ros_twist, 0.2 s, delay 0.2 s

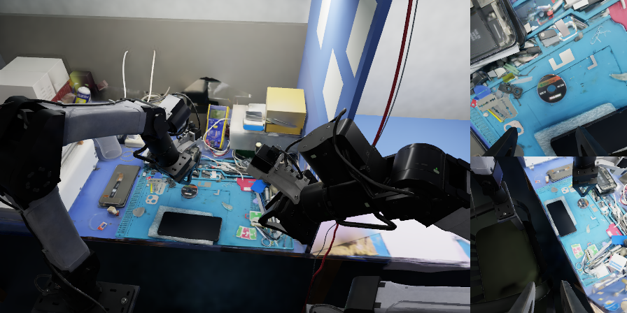R 81 -84 267, 25 65 -72, 93 -38 -1, 28. L 311 151 89, 22 -12 -97, -48 -88 0, 62. Camera -245 -62 709, 72 8 -69, 11 -99 0

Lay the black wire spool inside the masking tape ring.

right_twist: {linear: {x: 0.000, y: 0.000, z: 0.000}, angular: {x: 0.00, y: 0.00, z: 0.00}}
right_gripper: {position: 0.028}
left_twist: {linear: {x: 0.003, y: 0.000, z: 0.000}, angular: {x: 0.00, y: 0.00, z: 0.00}}
left_gripper: {position: 0.062}
